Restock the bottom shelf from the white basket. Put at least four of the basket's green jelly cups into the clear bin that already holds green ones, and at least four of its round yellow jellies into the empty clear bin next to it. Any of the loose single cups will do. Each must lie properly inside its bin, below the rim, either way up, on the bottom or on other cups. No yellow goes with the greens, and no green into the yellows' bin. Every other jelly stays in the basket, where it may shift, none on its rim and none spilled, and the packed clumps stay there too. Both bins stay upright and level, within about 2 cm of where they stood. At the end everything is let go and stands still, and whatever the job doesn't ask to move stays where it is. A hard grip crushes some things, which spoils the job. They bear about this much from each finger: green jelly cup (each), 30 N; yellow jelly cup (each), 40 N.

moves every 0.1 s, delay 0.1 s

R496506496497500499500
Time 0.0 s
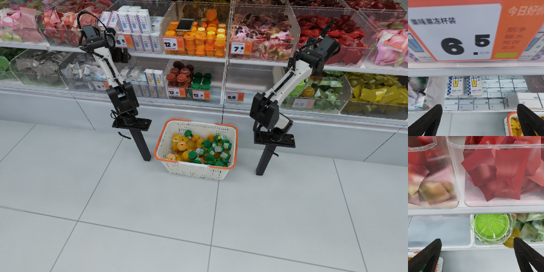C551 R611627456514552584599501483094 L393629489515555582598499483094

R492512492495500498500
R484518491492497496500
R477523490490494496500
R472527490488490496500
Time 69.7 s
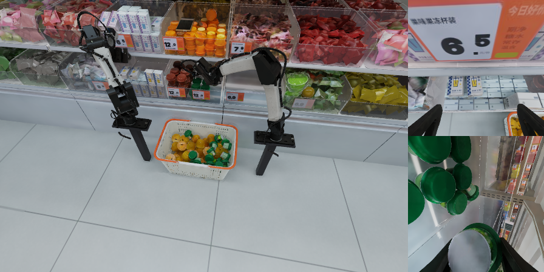C551 R517666501518546587506412546056 L392629489515555582598499483094

R508535506489501496500
R504531504488500499500
R502528503488500500500
R503528504489500500500
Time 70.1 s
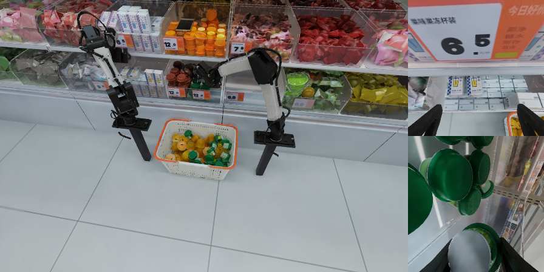C551 R520674504524552582503415553056 L392629489515555582598499483094

R503527503489500500500
R503525503490500500500
R502522503491500500500
R502520503493500500500
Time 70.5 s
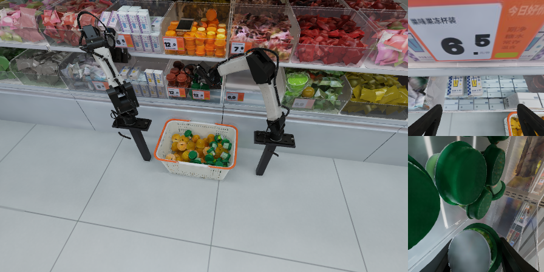C551 R522679505525558578503419559056 L392629489515555582598499483094

R502519504493500500500
R501518503494500500500
R500514503497500500514
R498511502499500501511
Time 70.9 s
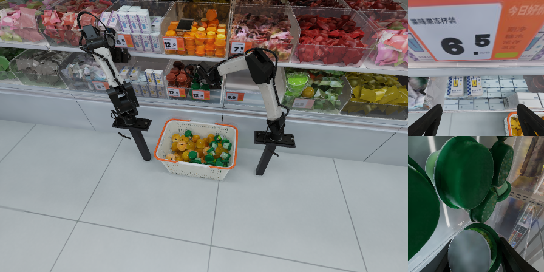C551 R522680506525560576503421561059 L392629489515555582598499483094

R498510502499500501506
R498510502
R498510502
R498510502
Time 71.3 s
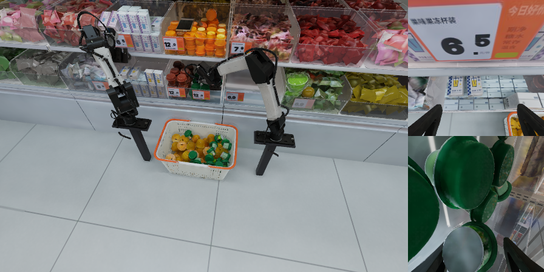C551 R522681506525560576503421561068 L392629489515555582598499483094

R498510502
R498509502
R498507502
R499504501
R499502501
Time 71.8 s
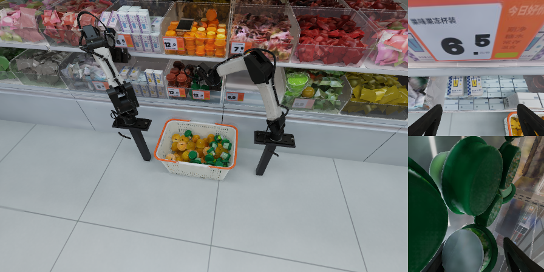C551 R522683506526560576503421561068 L392629489515555582598499483094

hold
hold
hold
hold
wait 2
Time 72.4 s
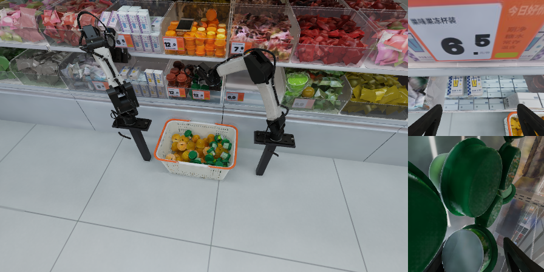C551 R522683506525560576504421561068 L392629489515555582598499483094

hold
hold
R500489497505500499500
R499477494510500499500
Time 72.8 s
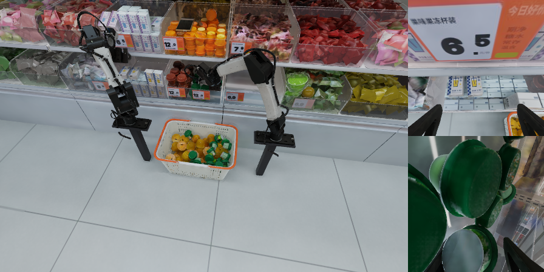C551 R522683506525560576504421562068 L392629489515555582598499483094

R496466491514499500500
R496456489516499501500
R491446486517497503500
R487439485518495505500
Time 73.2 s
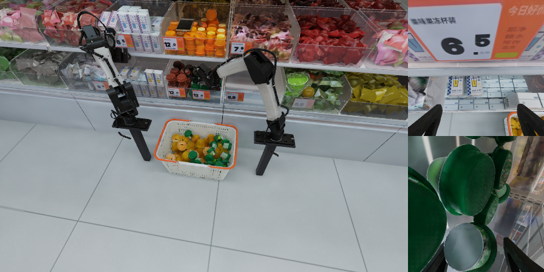C551 R521682506525556579504418557068 L392629489515555582598499483094

R492443479513495503500
R497450473508495501500
R500457465503497502500
R501463458499498502500
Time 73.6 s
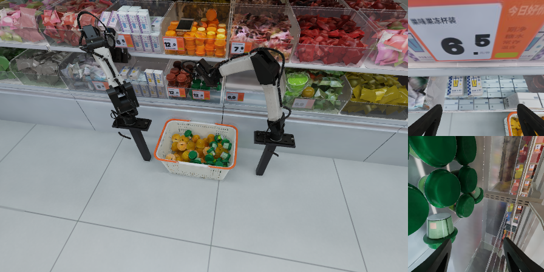C551 R515667501515548586509412547068 L392629489515555582598499483094

R504470451496500504500
R505471449495502506500
R508473458496502506500
R509474457495504510500
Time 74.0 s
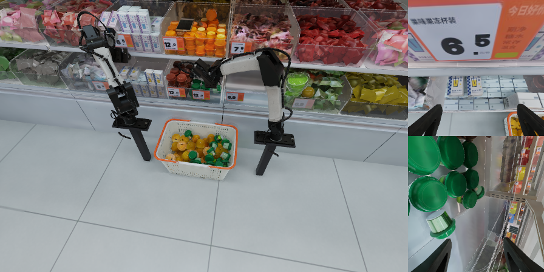C551 R513661489512552585513414550068 L392629489515555582598499483094

R509476454493505514500
R507479460493504513500
R507483459494506515500
R508487459494509517500
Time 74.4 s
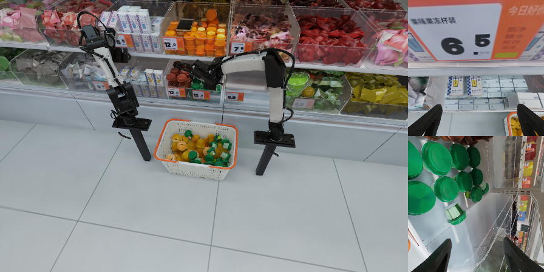C551 R512658478509557582525419553068 L392629489515555582598499483094

R510500457493511517500
R511510456492512516500
R513511464493511512500
R514520468493511510500
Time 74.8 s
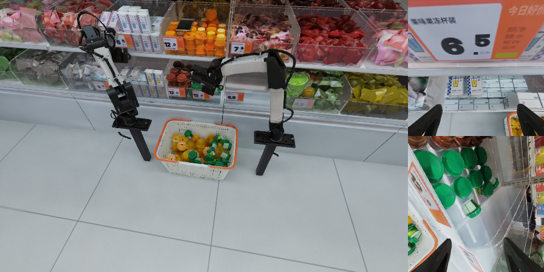C551 R510660468506563578544429554068 L392629489515555582598499483094

R515528469492512508500
R513534468492511506500
R508538469492512508500
R505544470492512508500
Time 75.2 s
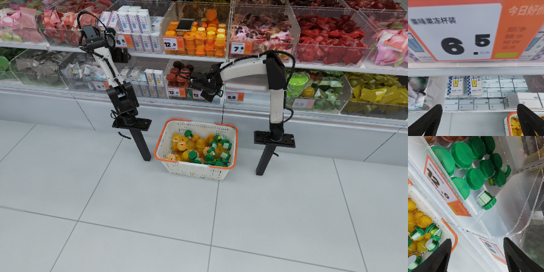C551 R511667461506568573560439552068 L392629489515555582598499483094

R504542475493511507500
R504543476493511509505
R504543476493513511505
R505538478494511509500
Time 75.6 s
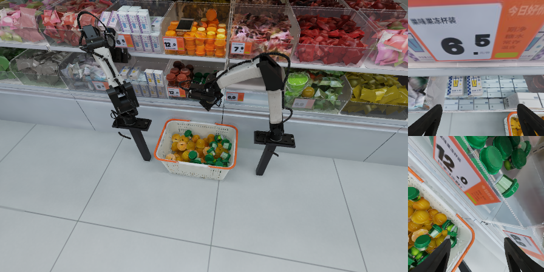C551 R510679455507573568573450547071 L392629489515555582598499483094

R505540477493511509500
R506543477493512509500
R507541479493512508500
R507544479492512508500
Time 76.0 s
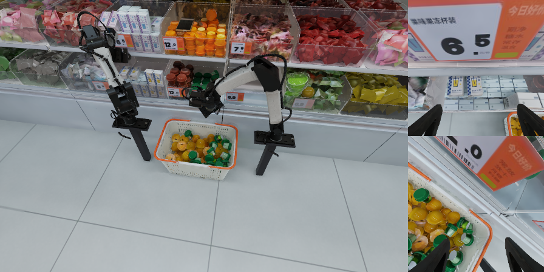C551 R509690450505578563584462539072 L392629489515555582598499483094

R507545478492513509500
R508541479493512508500
R508543478493512508500
R508544478492512509500
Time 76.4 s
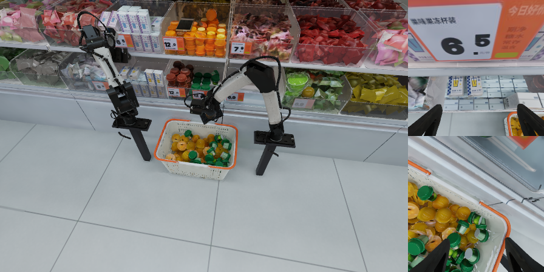C551 R509703447504582557592475529072 L392629489515555582598499483094

R508541480493511508500
R509543480492512508500
R508544479492513509500
R508540480492511508500
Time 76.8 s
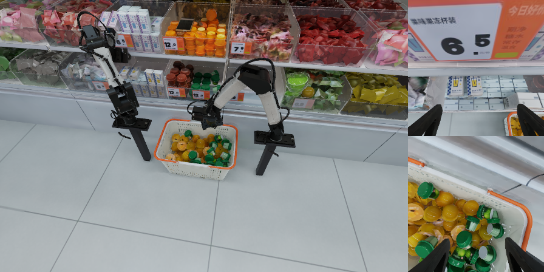C551 R509715443502586551598488517072 L392629489515555582598499483094

R509542479492512508500
R509543478492512509500
R509539479492511507500
R512540479492511506500
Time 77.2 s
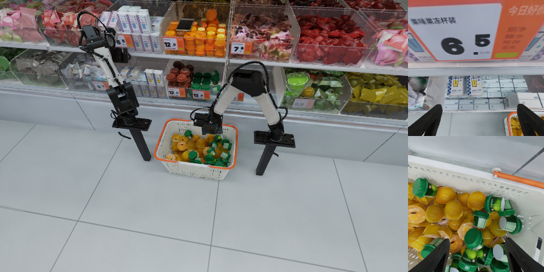C551 R509726440498589546600499505072 L392629489515555582598499483094

R511536481493510506500
R513534481493509505500
R513524484495505502500
R514519486496503500500
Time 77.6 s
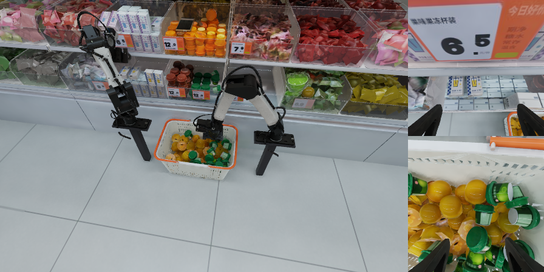C551 R510738436495592540599509491072 L392629489515555582598499483094

R516516487497502498500
R520517487497501496500
R523517487497500494500
R523515487497499493500
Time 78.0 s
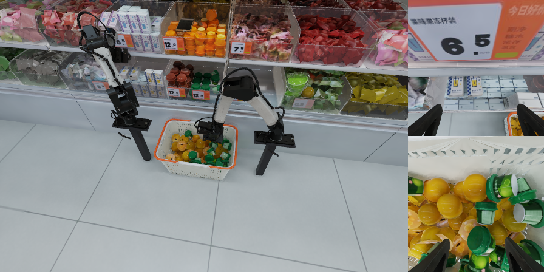C551 R510742435493592539598513486072 L392629489515555582598499483094

R521512488497499493500
R518508491498499494500
R516504494500499494500
R514502497501498494500
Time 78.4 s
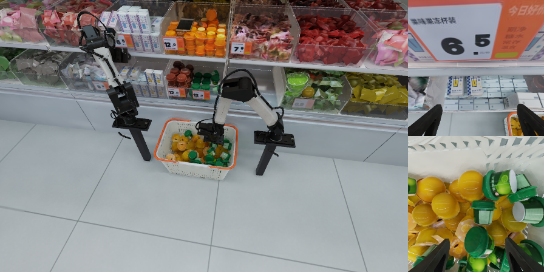C551 R511744435493592538598514484072 L392629489515555582598499483094

R515502497501498493500
R515502497501498493500
R515502497501498493500
R515502497501498493500
R515502496501498493500
R515502497501498493500
R514502497501498494500
R513502497501498494500
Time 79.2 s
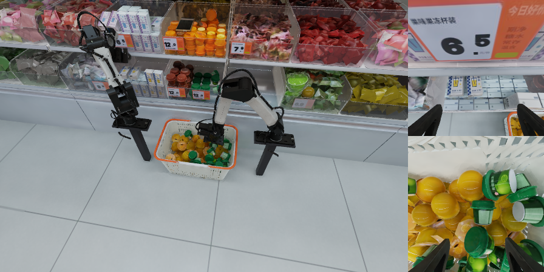C551 R511744435493592538598513484072 L392629489515555582598499483094

R513502497501498494500
R513502497501498494500
R513501497501498494500
R513501498501498494500
R512501498501498495500
R511501499501499495500
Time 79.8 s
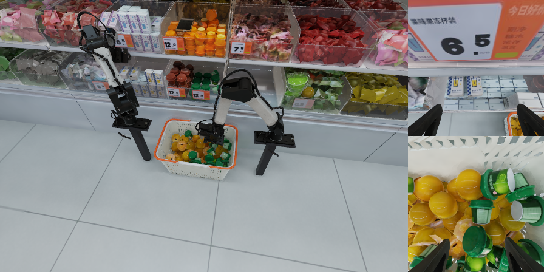C551 R511744434494593537598512485072 L392629489515555582598499483094

R511501499501499495500
R511501499501499496500
R510501499501499496500
R509501499501499496500
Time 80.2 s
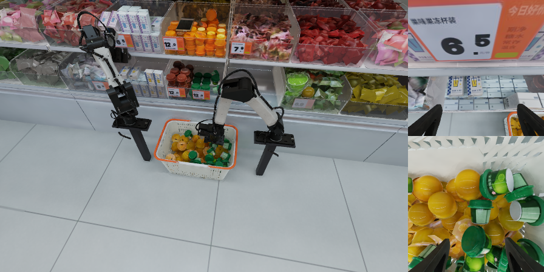C551 R512744434495593537598512485072 L392629489515555582598499483094

R509501499501499496500
R509501499501499496500
R509500500501499496500
R509500499501499496500
R508500499501499497500
R507500500501499497500
R507500500
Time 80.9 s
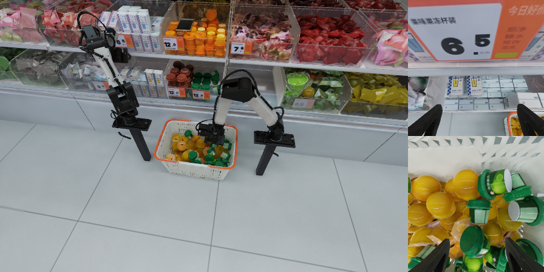C551 R513745434496593537598510485072 L392629489515555582598499483094

R507500500
R509507502501499498500
R512513505501499499500
R504523510501498501500
R493529515501498504500
R487531518501498505500
R483527519500498506500
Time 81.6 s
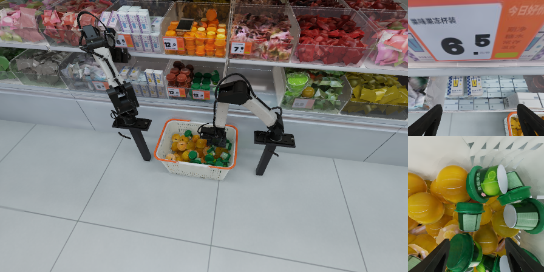C551 R517753435499593537599507485072 L392629489515555582598499483094

R481521517500498506500
R482515513500497506500
R485513510499498504500
R488511508499498503500
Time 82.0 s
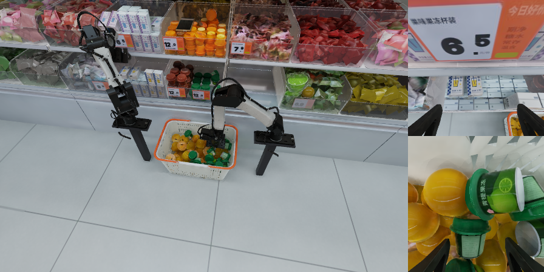C551 R515761439497593538598509485072 L392629489515555582598499483094

R490510508499499503500
R492509507498499503500
R493508506498499502500
R492508506498499502500
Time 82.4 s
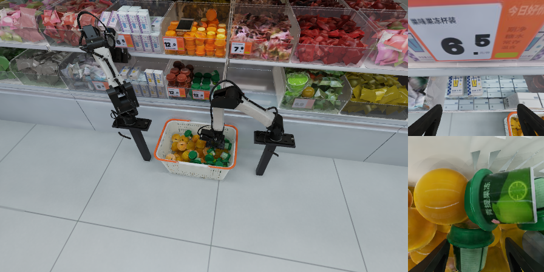C551 R515764440497592538598509485072 L392629489515555582598499483094

R493508505498499502500
R494505505
R494502504500500503500
R494501504
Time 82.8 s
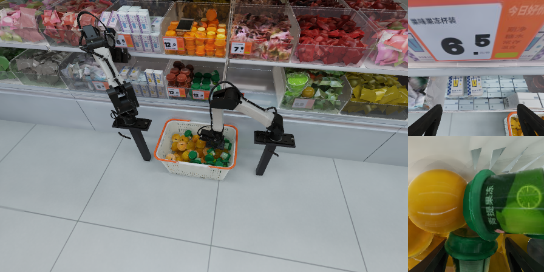C551 R515766441498592538598509485072 L392629489515555582598499483094

R494501503
R494501503
R495500503
R494500503
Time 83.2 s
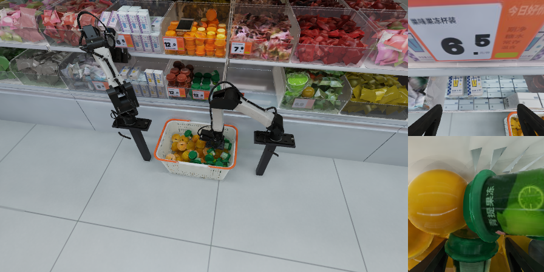C551 R515767441497592538598509485072 L392629489515555582598499483094

R494500503
R494500503
R494500503
R494500503
R495500503
R496500503
R496500502
R497500502
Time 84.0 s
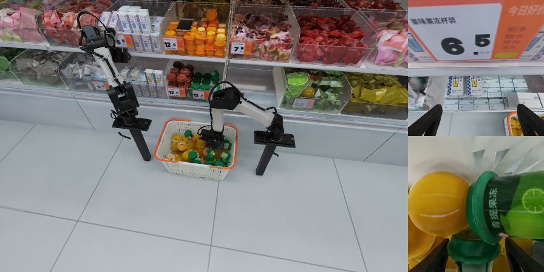C551 R514767442496592538598511484072 L392629489515555582598499483094

R497500501
R497500501
R497500501
R497500501
R497500501
R497500501
R497500500
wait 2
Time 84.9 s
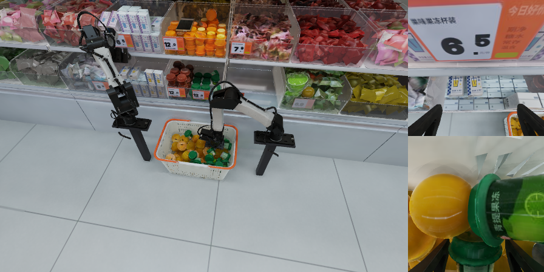C551 R514767442496592538598511485072 L392629489515555582598499483094

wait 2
R500500499499500500495
R500500499499500500495
R500500499499500500494
R499500499499500500494
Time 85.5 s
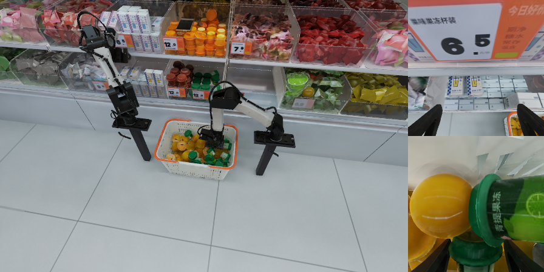C551 R514767442496592538598510485068 L392629489515555582598499483094

R499500499499500500494
R498500499499500501494
R498500499499500501494
R498500499499500501494
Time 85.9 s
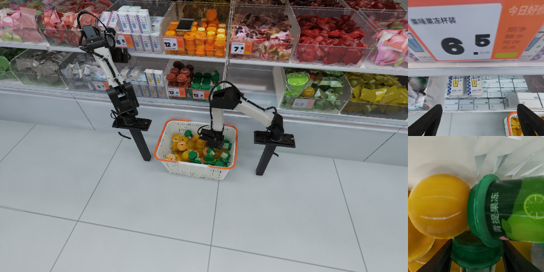C551 R514767442497592538598509485060 L392629489515555582598499483094

R497500499499501501494
R497500499499501501495
R497500499499501501495
R500487497501499499507
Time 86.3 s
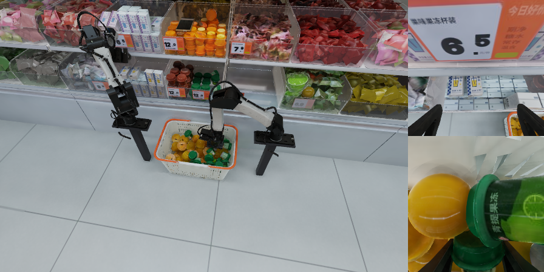C551 R514767442497592538599509485058 L392629489515555582598499483094

R502474495502497497500
R505463495504495494500
R508453496506493492500
R508445495507488489500
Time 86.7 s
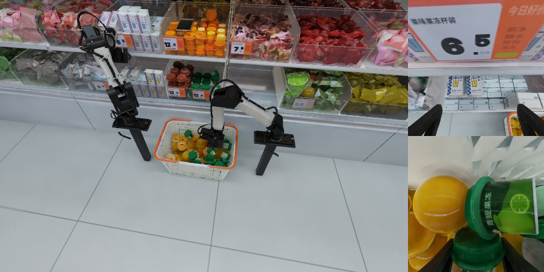C551 R515765442498593538599508486058 L392629489515555582598499483094

R511441494507485487500
R513435495506481483500
R515430497506478481500
R509427502507476481500
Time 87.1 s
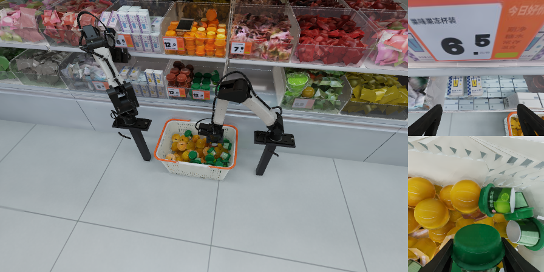C551 R514747440499592540600501501058 L392629489515555582598499483094

R506427504507475482500
R508431506507475480500
R507432507507474480500
R508432509506475481500
